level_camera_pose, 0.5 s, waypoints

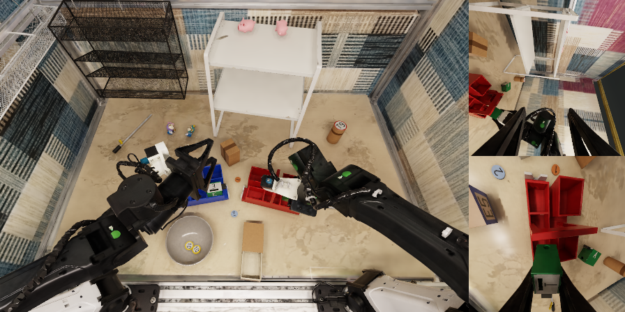R 163 635 253, -13 94 31, 28 -27 92, 34. L -59 444 275, 57 7 82, -3 -99 10, 59. Camera 744, -1 86 52, 100 1 0
R541659313487594531528473592034 L485611319557507582497401510059

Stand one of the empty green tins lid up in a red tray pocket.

R541660313487594531528474592023 L485611319557506582497401510059
